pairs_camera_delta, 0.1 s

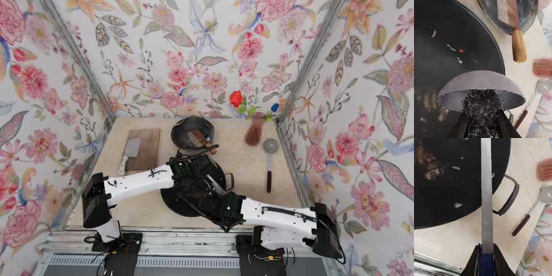R 98 263 743, 16 4 99, 64 -77 -8, 18. L -33 149 797, 15 5 99, 66 -75 -6, 32. Camera 875, 1 -64 -77

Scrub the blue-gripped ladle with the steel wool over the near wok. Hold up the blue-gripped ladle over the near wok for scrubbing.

R: grip=-18 | L: position x=-4 y=+3 z=+24 rotation rx=-2.7 ry=+1.3 rz=-1.4 grip=-32
